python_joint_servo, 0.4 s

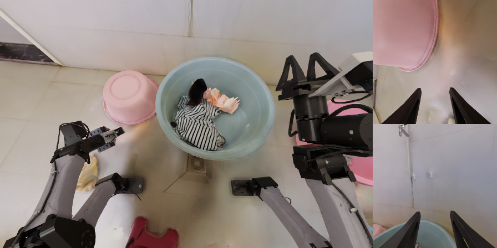R joints 7 50 55 15 0 -1, 317 -277 493, 93 13 33, 14 -99 0, 57. L joints 25 58 34 -35 14 86, 238 394 94, 53 0 -85, -77 -43 -48, 55. Camera 56 -3 728, 37 2 -93, 2 -100 -1
right.servo_j([0.128, 0.866, 0.962, 0.258, -0.004, -0.009])
right.gripper.move(0.057)
left.servo_j([0.433, 1.016, 0.585, -0.610, 0.238, 1.502])
left.gripper.move(0.055)

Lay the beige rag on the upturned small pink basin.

left.servo_j([0.479, 0.966, 0.747, -0.737, 0.140, 1.248])
